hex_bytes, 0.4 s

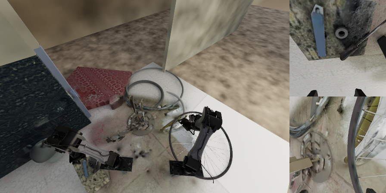R 350 1014 488, -38 74 56, 67 64 -39, 66. L -463 966 162, 15 95 -27, 86 1 51, 43. Camera 1276, 0 78 63, 100 0 0

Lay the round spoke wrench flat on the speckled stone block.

8008008008008008004798047FF808800800800868
